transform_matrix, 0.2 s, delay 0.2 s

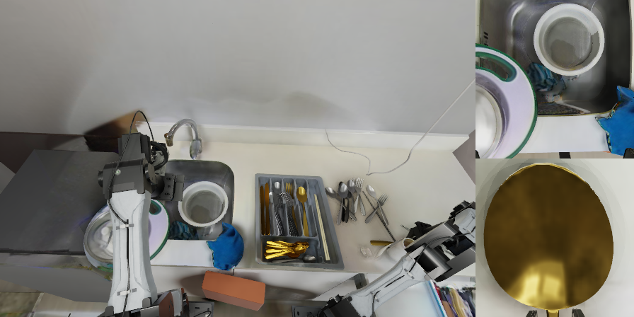R 246 -577 19, 1 29 -96, -100 6 1, 24. L 274 277 293, 43 -1 -90, 0 -100 1, 92. Camera -69 72 877, 63 0 -78, 3 -100 3
right matrix: -0.061 -0.998 0.007 0.246 -0.956 0.061 0.287 -0.577 -0.287 0.011 -0.958 0.019; gripper: 0.024
left matrix: 0.903 -0.002 0.430 0.274 0.002 -1.000 -0.011 0.277 0.430 0.011 -0.903 0.293; gripper: 0.092

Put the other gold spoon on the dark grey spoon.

right matrix: -0.055 -0.998 0.004 0.245 -0.956 0.054 0.288 -0.577 -0.288 0.012 -0.958 0.016
left matrix: 0.902 -0.003 0.431 0.274 0.002 -1.000 -0.010 0.277 0.431 0.010 -0.902 0.293
